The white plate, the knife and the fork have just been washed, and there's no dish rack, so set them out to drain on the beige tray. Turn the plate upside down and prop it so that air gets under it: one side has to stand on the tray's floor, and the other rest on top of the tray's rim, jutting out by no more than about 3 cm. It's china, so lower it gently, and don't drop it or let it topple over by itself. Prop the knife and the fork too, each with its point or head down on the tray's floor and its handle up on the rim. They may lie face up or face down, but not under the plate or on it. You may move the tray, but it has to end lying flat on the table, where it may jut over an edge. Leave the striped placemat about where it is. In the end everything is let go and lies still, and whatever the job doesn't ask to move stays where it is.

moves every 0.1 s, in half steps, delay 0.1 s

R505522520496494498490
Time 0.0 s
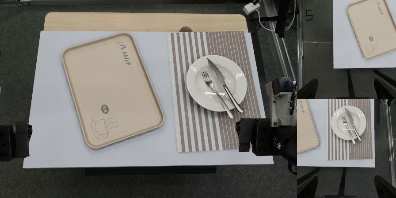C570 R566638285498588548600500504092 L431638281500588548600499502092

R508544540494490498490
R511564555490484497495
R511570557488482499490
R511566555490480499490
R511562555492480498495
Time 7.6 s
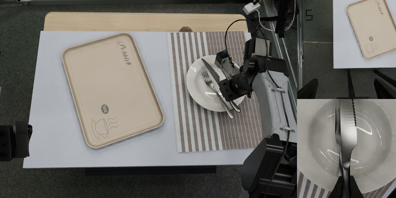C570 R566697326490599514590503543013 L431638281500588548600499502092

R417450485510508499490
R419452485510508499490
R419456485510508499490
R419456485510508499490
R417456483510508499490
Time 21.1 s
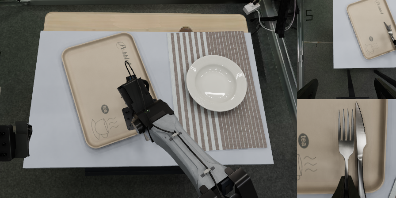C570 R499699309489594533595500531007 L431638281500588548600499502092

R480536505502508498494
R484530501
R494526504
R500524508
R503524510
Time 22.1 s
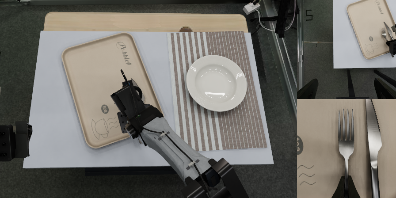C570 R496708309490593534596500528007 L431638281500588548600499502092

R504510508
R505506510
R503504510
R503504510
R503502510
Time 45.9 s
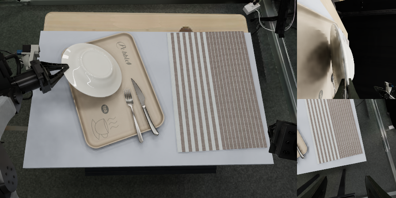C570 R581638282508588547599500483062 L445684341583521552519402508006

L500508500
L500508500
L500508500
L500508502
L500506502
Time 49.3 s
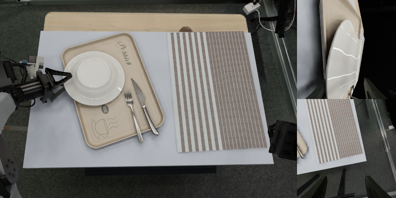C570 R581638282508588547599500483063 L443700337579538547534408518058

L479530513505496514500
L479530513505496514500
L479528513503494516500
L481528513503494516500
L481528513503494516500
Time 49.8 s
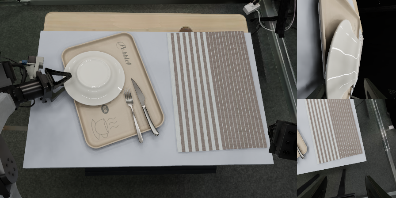C570 R581638282508588547599500483063 L443699337580537547533407516058

L481530511501494516500
L482528509499494514500
L482528509499494514500
L482528509499494514500
L482528509499494514500
L482528509499494514500
L482528509499494514500
L482528509499494514500
L482528509499494514500
L482528509499494514500
L482528509497494514500
L486512505498496506500
L490494499500500500500
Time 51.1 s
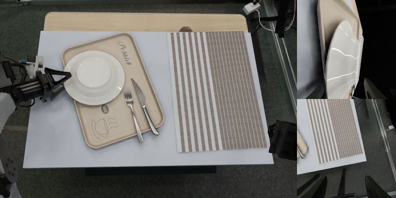C570 R581638282508588547599500483063 L442699337580537548534407515058

L490496499
L490496501
L492490502
L496472504508500500500
L496468504508500500500
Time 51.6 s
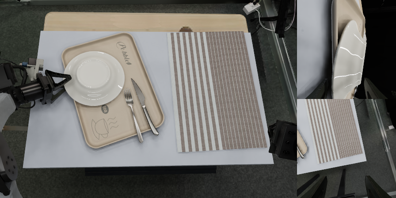C570 R581638282508588547599500483063 L442703336579539547535408519059

L496468504508502500500
L496470504508502500500
L498470504508502500500
L500470506508502500500
L500470506508502500500
L500470506508502500500
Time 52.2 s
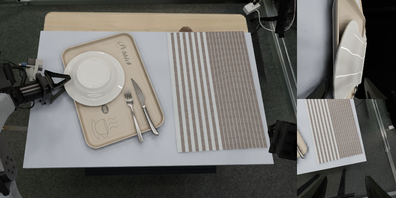C570 R581638282508588547599500483063 L441703336579539547535408518059

L500476504506500500500
L500484502
L502494502
L502494500
L502494500
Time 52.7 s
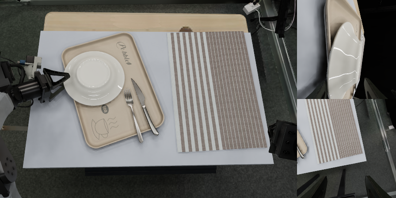C570 R581638282508588547599500483063 L441700337579538548535408516059

L502494500
hold
hold
L502504498
L502504496
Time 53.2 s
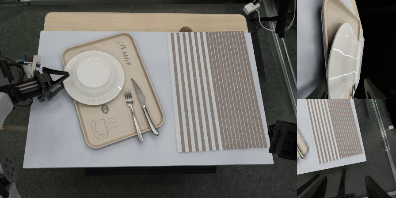C570 R581638282508588547599500483063 L441699337579538549535408515059

L502504496
L502504496
L502504498
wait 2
L502506498
L504510498
L504512498
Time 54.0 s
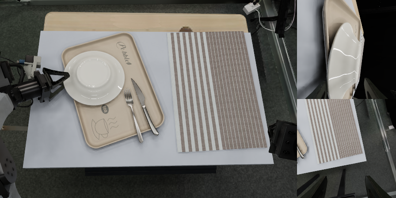C570 R581638282508588547599500483063 L441700337579538549535408515059

L504514498
L502514498
L502516500
L502514500
L502514500
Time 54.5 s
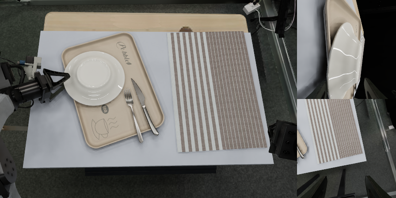C570 R581638282508588547599500483063 L441701337579538549535407515059

L502516498
L502516498
L502516498
L502514498
L504514498
L502514498
L502514498
L502514498
L502512498
L500512498
L500512498
L500510500
L500510500
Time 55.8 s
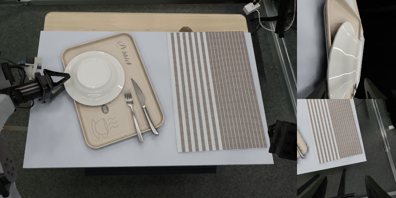C570 R581638282508588547599500483063 L441701337579537549534407515059

L498506500
hold
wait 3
L484502495
L469502490
L451498487
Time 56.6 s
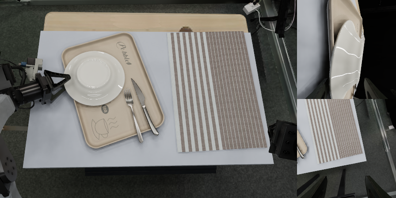C570 R581638282508588547599500483063 L441703335580538547533407519059

L435486492508500504500
L429450492514502505500
L433420490516504505500
L445392483523504511500
L458376474527506514500
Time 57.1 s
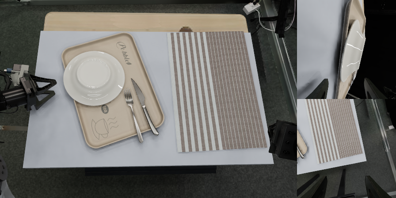C570 R581638282508588547599500483063 L429698329580539545531408526059

L479378451526508531506
L489374441533508546506
L496388430531508554509
L501416420519508553506
L498450434510504543500
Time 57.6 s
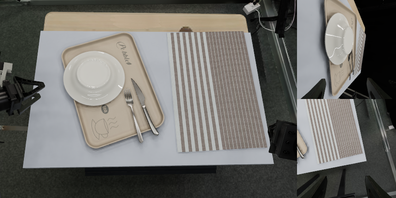C570 R581638282508588547599500483063 L429679317573549547549414515070

L498462432507504544506
L498458426505504544506
L498456432506504542500
L496448432510504543506
L498452424507502544506
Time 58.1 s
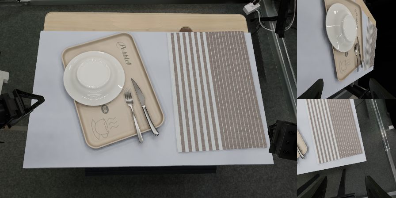C570 R581638282508588547599500483063 L430672305562564546567427511078

L498458432506502540500
L498456432506502542506
L500462432504504542506
L502464432502504540500
L497474452504502530500
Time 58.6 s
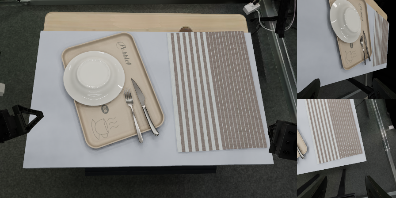C570 R581638282508588547599500483063 L431664292547575546581443510086

L500480460503504526506
L502486460501504522506
L504482460501504522500
L506478464503504522500
L506480468503504520500
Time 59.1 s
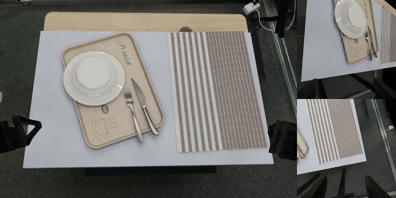C570 R581638282508588547599500483063 L431661286539580547587452509091

L504484472503504518500
L504486472503502516500
L504486472501502514500
L506486472501504514500
L505488478503504512500
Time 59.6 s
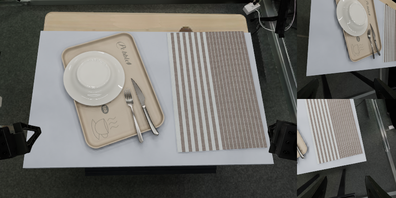C570 R581638282508588547599500483063 L431659282534582546590458509091

L503488484505504512500
L503490486503502510500
L505492488502502508500
L505492488502502506500
L505492488502502506500
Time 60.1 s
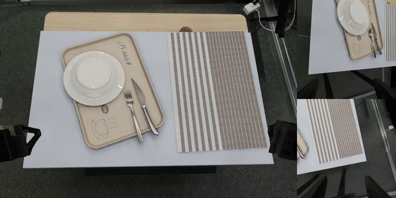C570 R581638282508588547599500483063 L431659282532582547591460508091

L503494490
L502498494
hold
hold
hold
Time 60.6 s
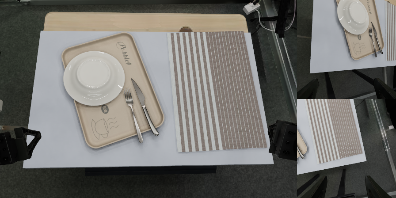C570 R581638282508588547599500483063 L432658280531583547592462507091

hold
hold
hold
hold
hold
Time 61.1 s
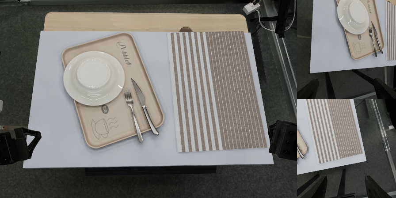C570 R581638282508588547599500483063 L432658280531583547592462506091

hold
hold
hold
hold
hold
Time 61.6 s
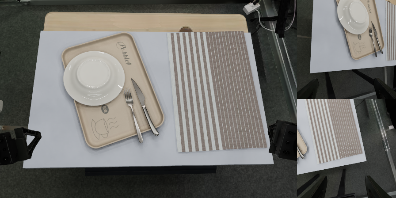C570 R581638282508588547599500483063 L432658280531583547592462506091

hold
hold
